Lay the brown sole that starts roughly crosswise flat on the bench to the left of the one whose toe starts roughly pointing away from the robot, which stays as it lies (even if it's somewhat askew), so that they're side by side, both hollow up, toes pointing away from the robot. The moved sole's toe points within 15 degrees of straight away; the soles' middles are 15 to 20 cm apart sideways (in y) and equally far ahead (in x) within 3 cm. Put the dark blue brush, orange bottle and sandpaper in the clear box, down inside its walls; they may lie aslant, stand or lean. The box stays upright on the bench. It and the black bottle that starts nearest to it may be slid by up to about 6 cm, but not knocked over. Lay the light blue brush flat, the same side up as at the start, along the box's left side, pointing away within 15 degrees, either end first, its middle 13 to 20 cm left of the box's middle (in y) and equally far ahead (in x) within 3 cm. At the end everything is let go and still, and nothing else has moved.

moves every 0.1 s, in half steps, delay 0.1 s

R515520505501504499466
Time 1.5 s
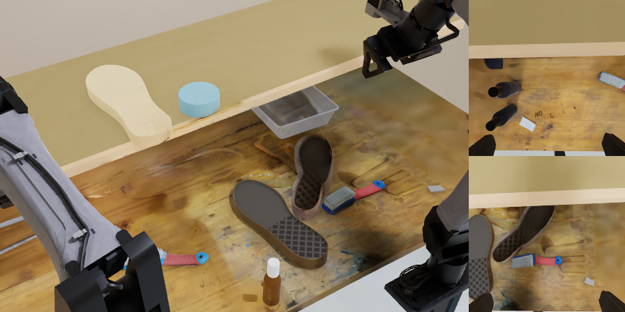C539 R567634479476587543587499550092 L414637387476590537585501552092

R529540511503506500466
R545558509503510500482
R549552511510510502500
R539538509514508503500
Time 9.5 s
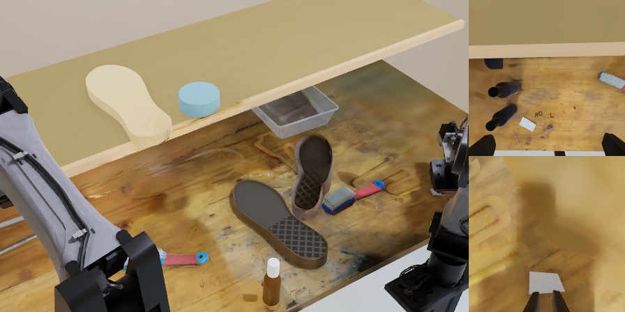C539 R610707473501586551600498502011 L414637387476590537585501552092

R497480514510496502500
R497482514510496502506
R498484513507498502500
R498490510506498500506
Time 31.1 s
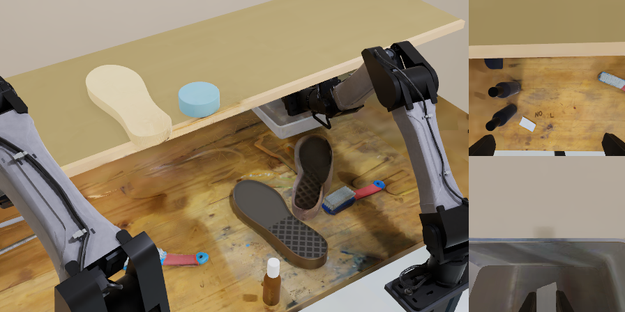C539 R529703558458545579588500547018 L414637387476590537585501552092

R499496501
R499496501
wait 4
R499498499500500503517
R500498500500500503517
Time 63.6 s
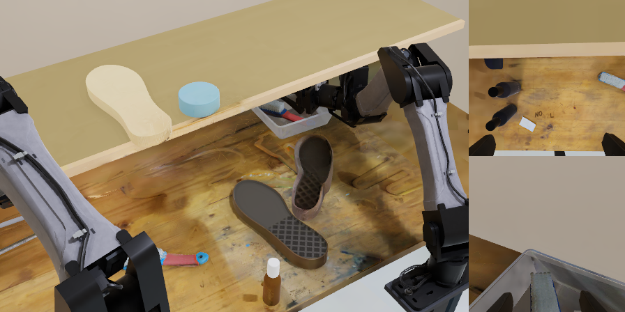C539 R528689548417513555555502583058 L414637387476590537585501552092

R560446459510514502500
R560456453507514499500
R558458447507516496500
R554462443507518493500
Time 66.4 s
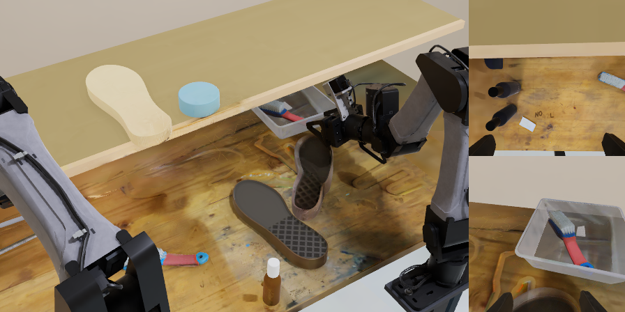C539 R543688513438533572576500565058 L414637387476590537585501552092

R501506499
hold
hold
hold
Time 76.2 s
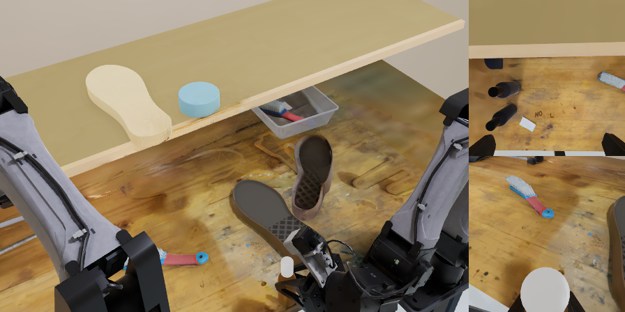C539 R516694401426543552557499582032 L414637387476590537585501552092

R496462501504506513500
R496466501504506510500
R499478501503504506500
R501490504
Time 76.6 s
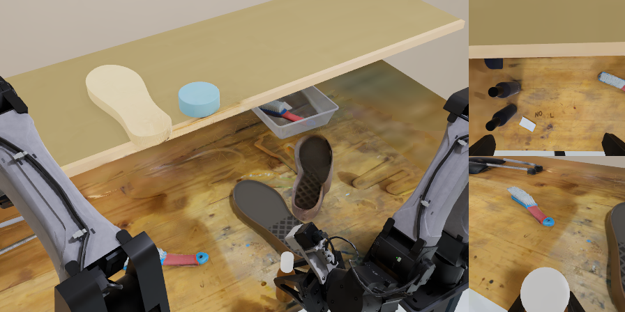C539 R515690401425539553558501581032 L414637387476590537585501552092

R504500504
hold
hold
hold
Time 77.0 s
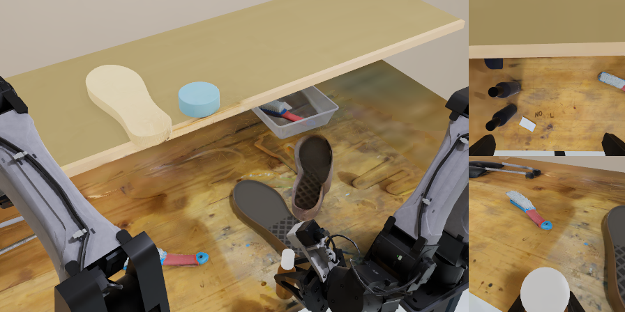C539 R516689401425538554559500581032 L414637387476590537585501552092

hold
R495492524497494497500
R488482548494488494500
R489476572494488494500
R486478575496484493500
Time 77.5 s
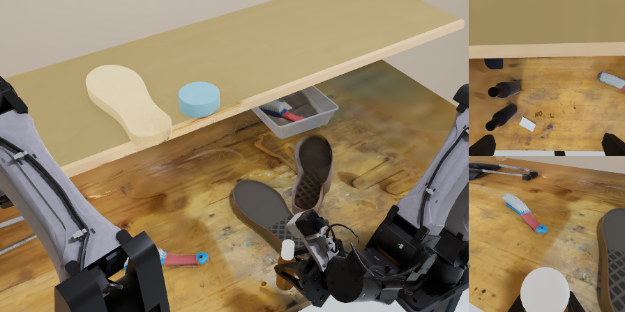C539 R516685410426539555561502580032 L414637387476590537585501552092

R485484562497480491500
R485488556499478493500
R485488556499478493500
R485488556499476496500
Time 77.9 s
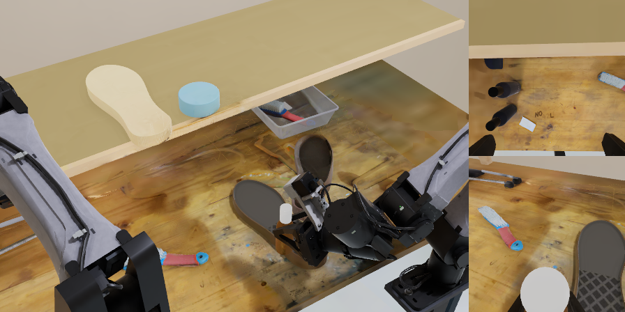C539 R516681424428542556561501579032 L414637387476590537585501552092

R482492531499476499500
R484490529499476501500
R484488535498476504500
R486480558498480507500
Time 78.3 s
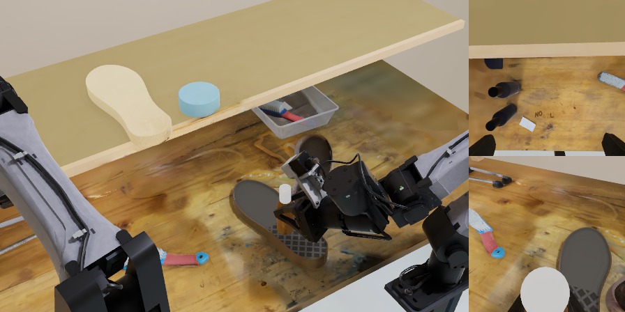C539 R517681435429545555560499580032 L414637387476590537585501552092

R484478535500478508500
R481478529501474510500
R482478534503474511500
R487476556503478514500
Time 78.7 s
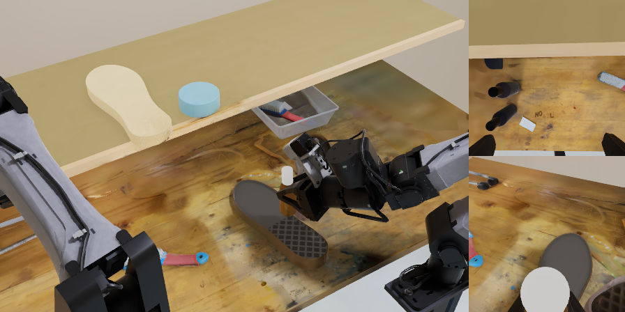C539 R519680445430546555561499579032 L414637387476590537585501552092

R484476535504478513500
R482480531505474514500
R484486535505474514500
R493488559507478516500
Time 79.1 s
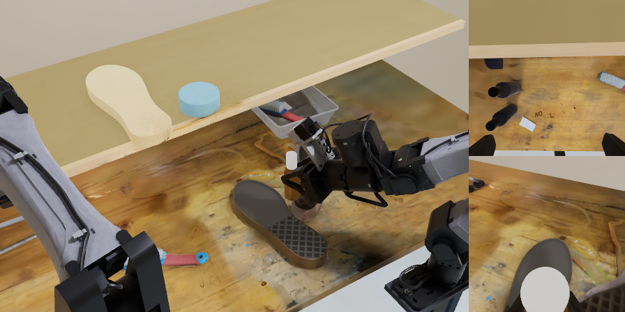C539 R522679457430546555562500579032 L414637387476590537585501552092

R489490541508478514500
R489488535511476517500
R494482539514476520500
R506482558515480522500
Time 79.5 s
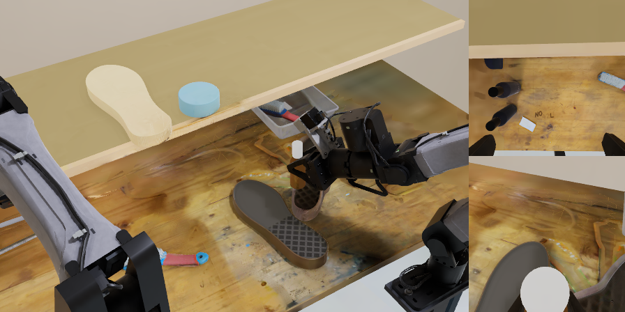C539 R527682467431546556564501577032 L414637387476590537585501552092

R511484561518480522500
R510484554522476523500
R503480538524474522500
R503474541525474523500
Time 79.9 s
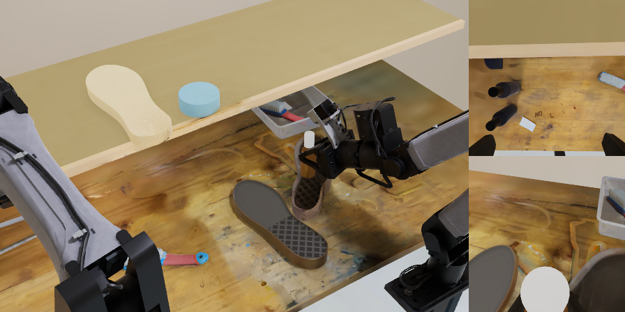C539 R535687480432544559567503574032 L414637387476590537585501552092

R505468548528476523500
R502468542526478522500
R505464545528476520500
R507456554532476522500
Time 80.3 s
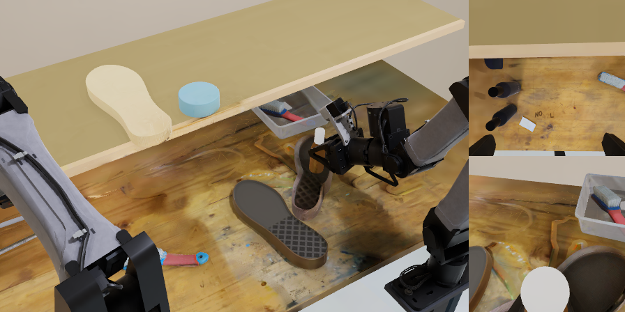C539 R540690487431541560567505574032 L414637387476590537585501552092

R500452547532478519500
R502454548534478521500
R505454551535476519500
R516460563534478521500
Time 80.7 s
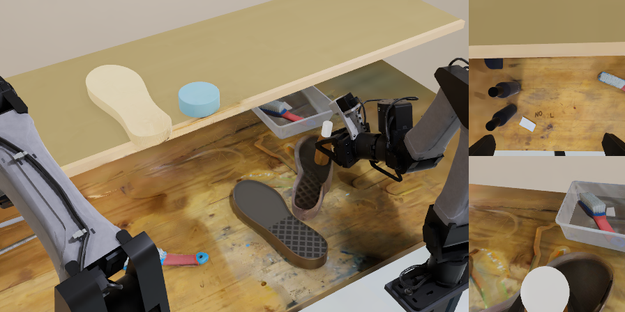C539 R544691496429536561567506574032 L414637387476590537585501552092

R523460567534480521500
R521452563535476522500
R520452561535476522500
R523448561536478523500
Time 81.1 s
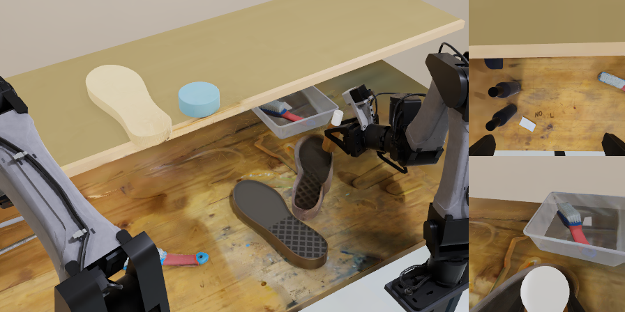C539 R553691510428526564568506573032 L414637387476590537585501552092

R521448560533478523500
R516452546531478520500
R509452550529486519500
R505458554527492516500
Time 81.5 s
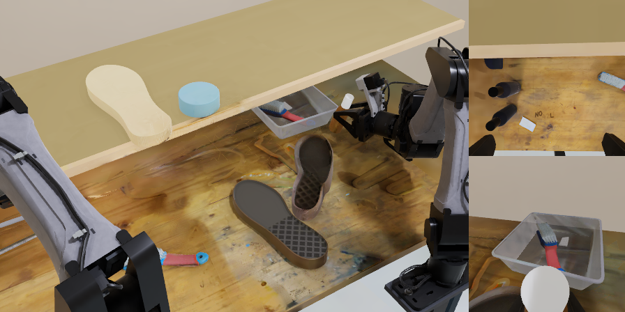C539 R558687523426513566568505574032 L414637387476590537585501552092

R500468550524496513500
R492474549522500512500
R483478552521504510500
R476482556520508509500
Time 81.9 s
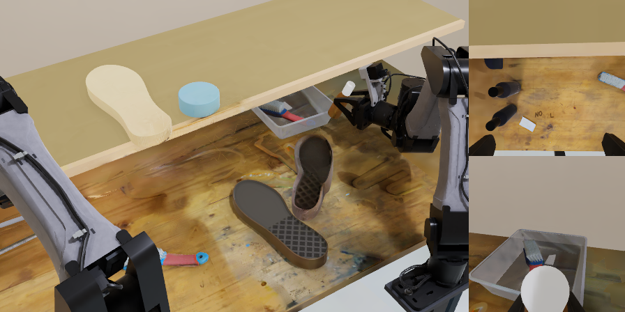C539 R559685533429505570570505571032 L414637387476590537585501552092

R465484553517510506500
R456490553513514505500
R455498557511518503500
R449506563507524502500
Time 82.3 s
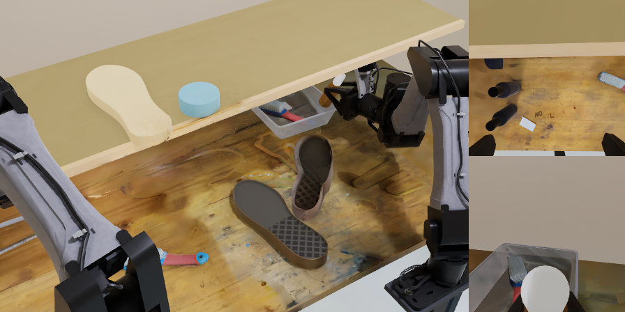C539 R552683542434501576576504565032 L414637387476590537585501552092

R446516563504528499500
R464518543501520499500
R468524542499522496500
R469528546496524493500
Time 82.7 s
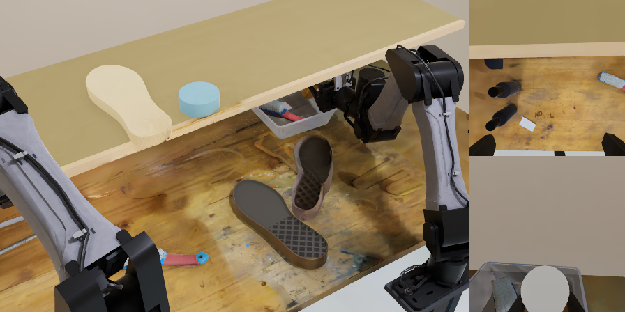C539 R543684550444502583583504556032 L414637387476590537585501552092

R466536549492524489500
R460540542488522487500
R468538528482518484500
R481534521481518483500
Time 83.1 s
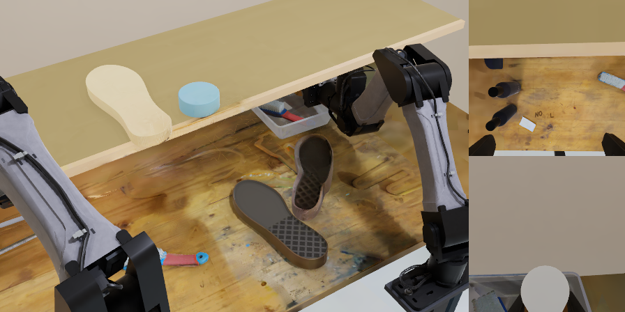C539 R538686556455509589589504545032 L414637387476590537585501552092

R494532514478516483500
R498524510476514484500
R497512506480510488500
R494500506483506491500
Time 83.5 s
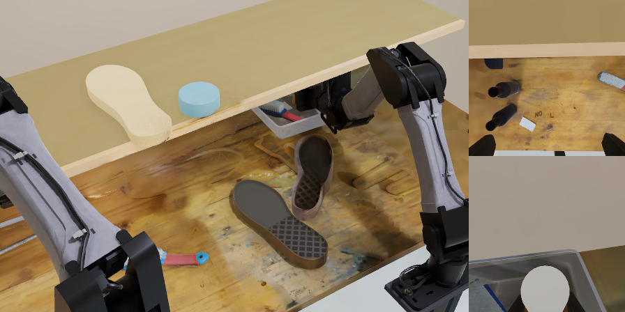C539 R538696558468531590594501533032 L414637387476590537585501552092

R490488507490502496500
R487482507496500498500
R486486505499498501500
R486492503
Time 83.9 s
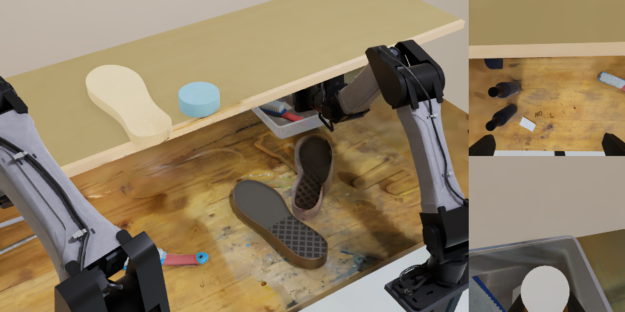C539 R538698558473538589596499529032 L414637387476590537585501552092

R487496501500494503500
R486502500500492503500
R486506500500492503500
R486506500500492503500
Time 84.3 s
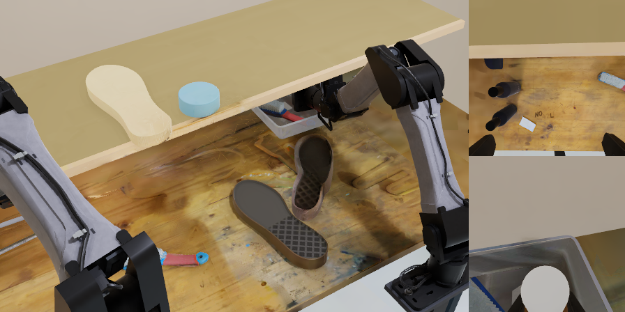C539 R538698558474539588596499529032 L414637387476590537585501552092

R486504500500492503500
R486504500500492503500
R486504500500492503500
R486506500500492503500
R486506500500492503500
R486504500500492503500
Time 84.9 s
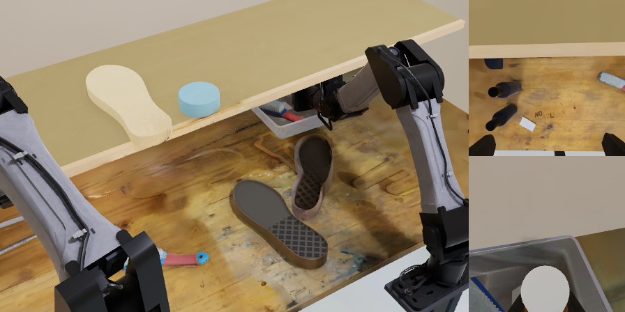C539 R538698558474539588596499529032 L414637387476590537585501552092

R489504500500494503500
R489504500500494503500
R492504500500494503500
R492504500
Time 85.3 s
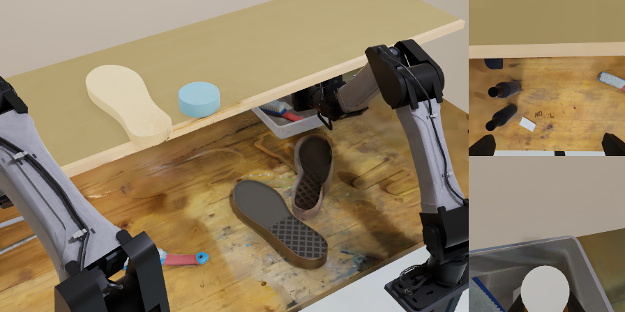C539 R537698558473539588595500530032 L414637387476590537585501552092

R496504501
R499504501
R500504500
R501504501
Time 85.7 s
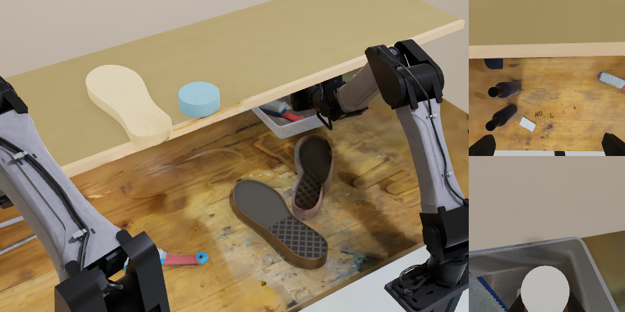C539 R537698558471539587595500531032 L414637387476590537585501552092

hold
hold
R503504500
R503504500
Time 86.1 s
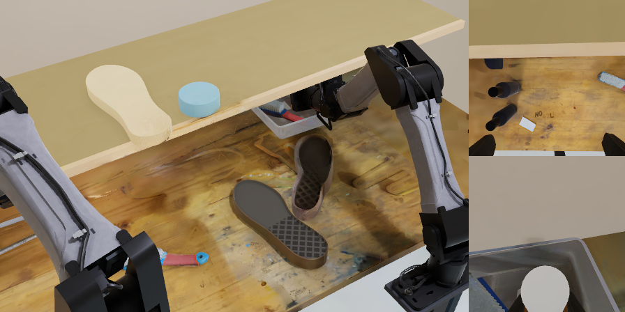C539 R536698558471538588595501532032 L414637387476590537585501552092

R503504500
R501504499
R501504499
R503502500500502500531
R503504500500502500531
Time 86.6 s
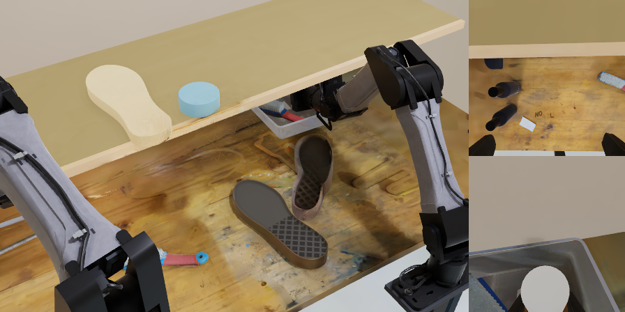C539 R536698558471538588595501532038 L414637387476590537585501552092

R501502499500500500519
R503494500
R503492500
R500492500
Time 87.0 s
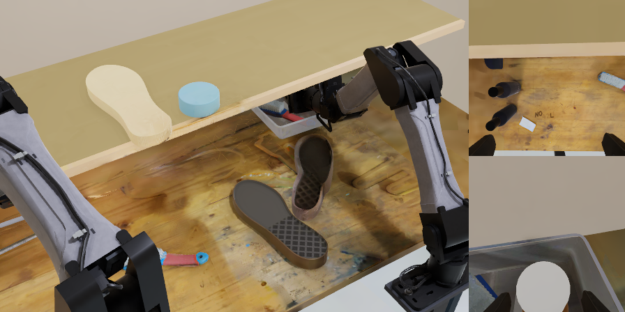C539 R536700558471539587595500532062 L414637387476590537585501552092

R501470499510504502500
R503448497518506505500
R503434497527510508500
R497422497532512511500
R496406498537516512500
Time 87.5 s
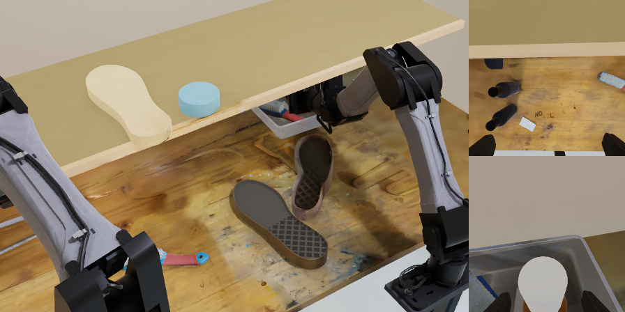C539 R536698558471534590595500530062 L414637387476590537585501552092

R497398497542518512500
R509402483539510512500
R519404468539502512500
R522414445531496509500
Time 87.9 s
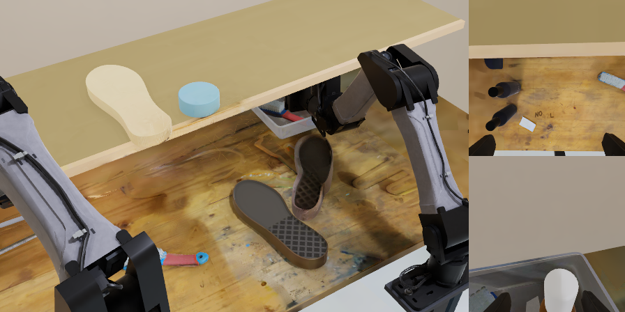C539 R535693556473521594596501528062 L414637387476590537585501552092

R514412428527492508500
R507412441524490508500
R494422439520488506500
R484440432514488503500
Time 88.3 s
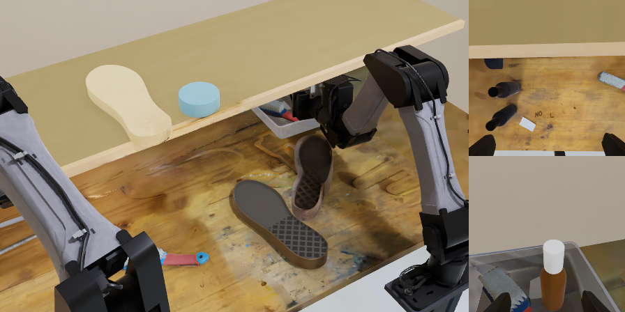C539 R538689546470515594595502530062 L414637387476590537585501552092

R476458415508486500500
R467462410506484500500
R465462412506482500500
R466462413506482500500
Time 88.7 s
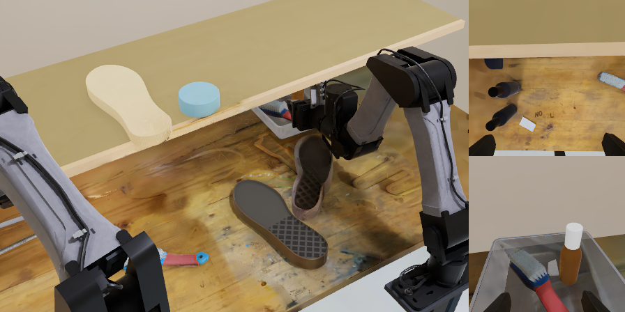C539 R534689531463518591593502537062 L414637387476590537585501552092

R477462439507488502500
R472464439507484502500
R469468433506482500500
R465472417503478500500
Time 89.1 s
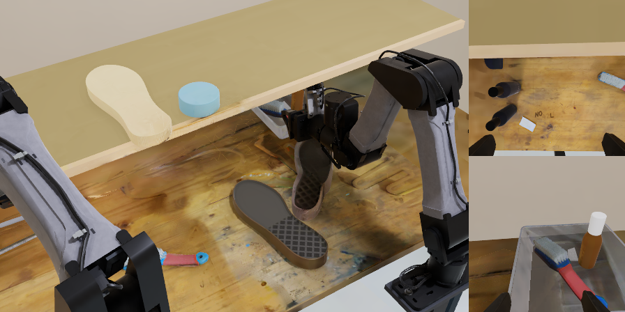C539 R531690521456520588590502544062 L414637387476590537585501552092

R469468436506482500500
R469470436506480500500
R469476433503478497500
R464484416500472497500
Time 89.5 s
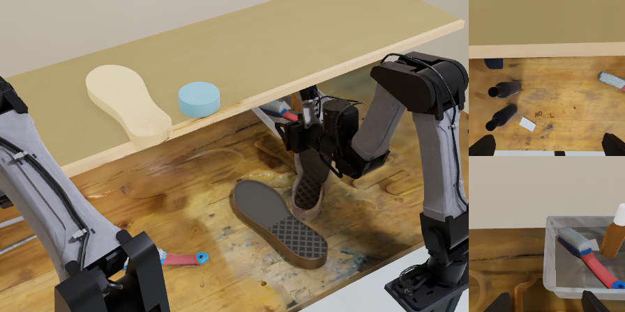C539 R526690510448522583585502553062 L414637387476590537585501552092

R467480434503476497500
R467486431500476494494
R466492427499474493494
R459494411497470491500
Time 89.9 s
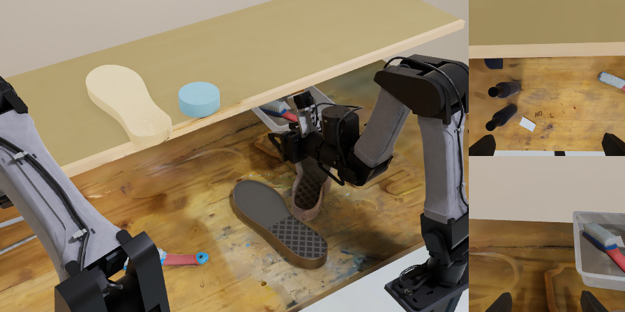C539 R520689500439523576578503563057 L414637387476590537585501552092

R470496431499476493500
R472502430499476490500
R470506426497474489500
R462504412496468487500
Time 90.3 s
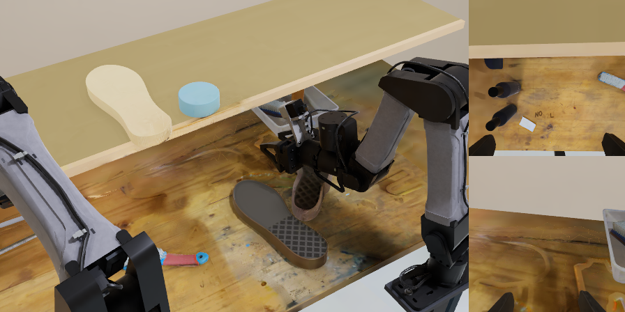C539 R515689491431525568571503571057 L414637387476590537585501552092

R472500430497474489500
R473502432497476489500
R472510427495476486500
R465512412495470483500
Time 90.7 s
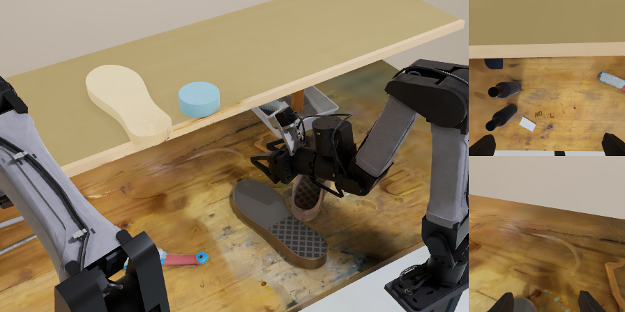C539 R508689480423528558561503579057 L414637387476590537585501552092

R476508432497476486500
R476506434497476486500
R469504433497476486500
R456500420497470486500
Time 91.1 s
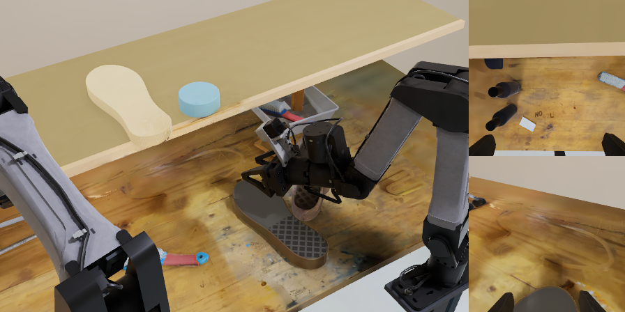C539 R503691470419534547551503586057 L414637387476590537585501552092

R464490440500476489500
R464488443502478490500
R465490437500476489500
R455492421500472486500
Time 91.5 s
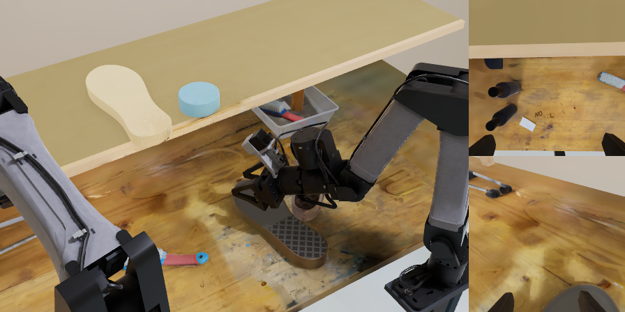C539 R497692459415539536540503592057 L414637387476590537585501552092

R467490440502478490500
R470498443502478487500
R472510439500476483500
R462516426500472480500
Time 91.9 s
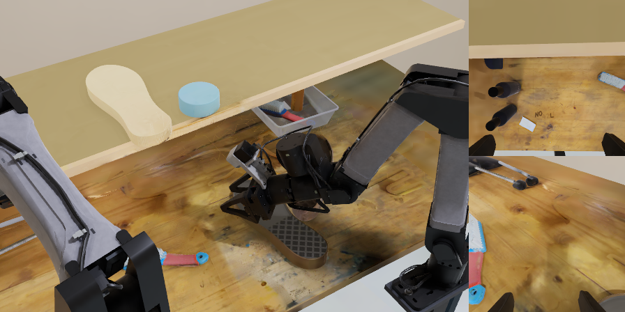C539 R490693449414544525530503595057 L414637387476590537585501552092

R469518436500476483500
R473526437500476480500
R477528439499476479500
R472520439500476480500
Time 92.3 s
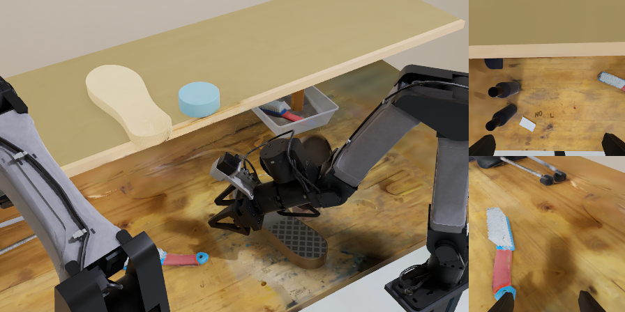C539 R483694438414550514517502599057 L414637387476590537585501552092

R476516443502478484500
R487516460503484486500
R494516467502486487500
R492510472503488489500
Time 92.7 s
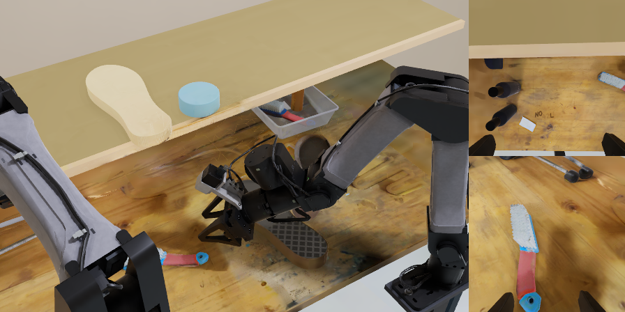C539 R479695432415553507509502600057 L414637387476590537585501552092

R489504471503488492500
R491504473503488492500
R493506476503490492500
R495506477503490492500
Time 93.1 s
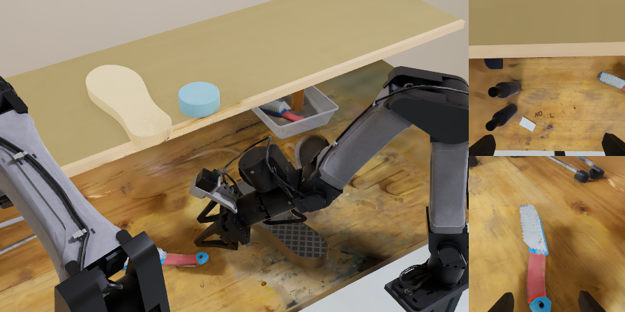C539 R477694429416554504506502600057 L414637387476590537585501552092

R493506476503490492500
R493506479503490492500
R496506484504492493500
R500508489504494493500
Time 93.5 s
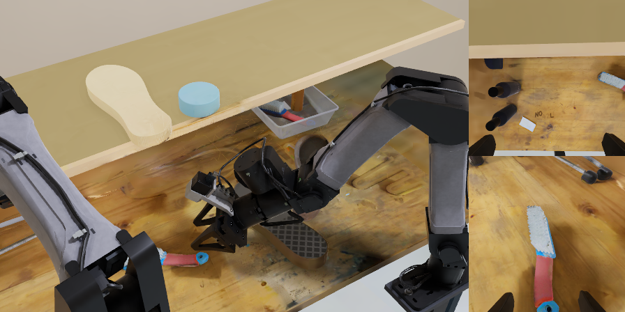C539 R476694426416554502504502600057 L414637387476590537585501552092

R503508489503494494500
R503508492503494494500
R503506492503494494500
R503506492503494494500
R502506493503496494500
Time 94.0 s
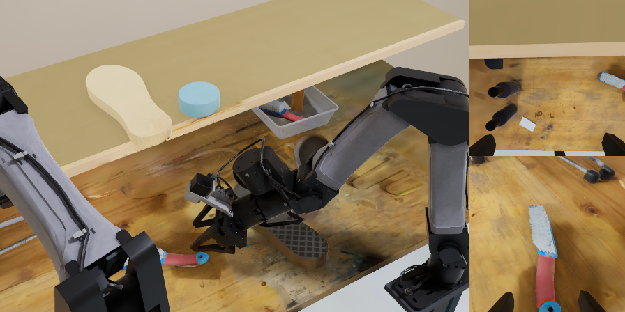C539 R476695426417555502503501600057 L414637387476590537585501552092

R500502494
hold
hold
hold
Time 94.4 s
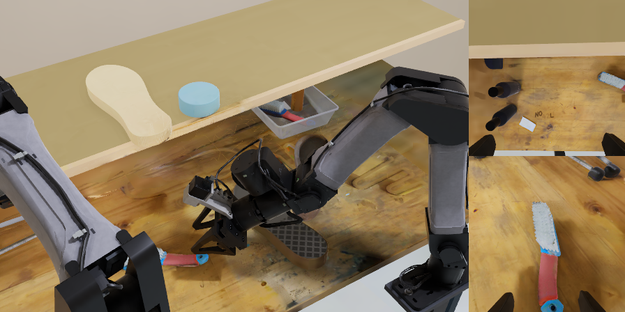C539 R476695425418557501501500600057 L414637387476590537585501552092

hold
hold
hold
R480516502
R462534501500500503500
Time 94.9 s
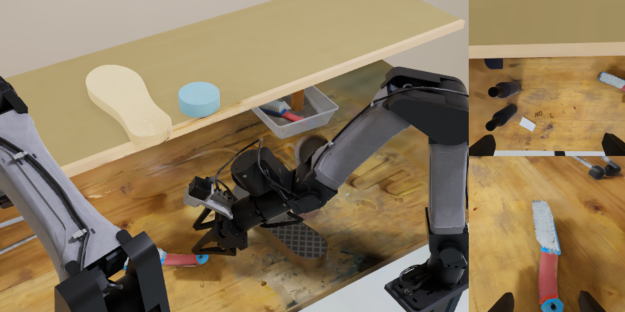C539 R476695425418557501501500600057 L414637387476590537585501552092

R448552500
R442554500500502506500
R445536500501502510500
R448518503501502513500
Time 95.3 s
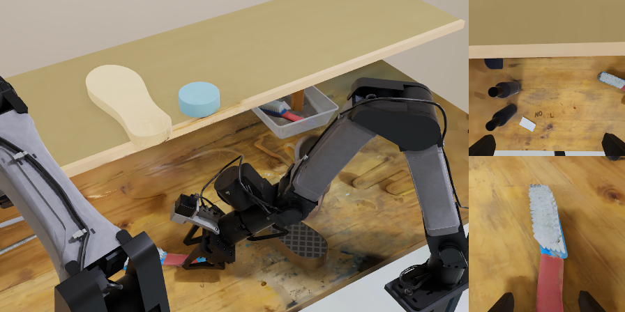C539 R469708424421561499500501600057 L414637387476590537585501552092

R459508506501504513500
R469506508501504513500
R479508507501504510500
R486510505500504508500
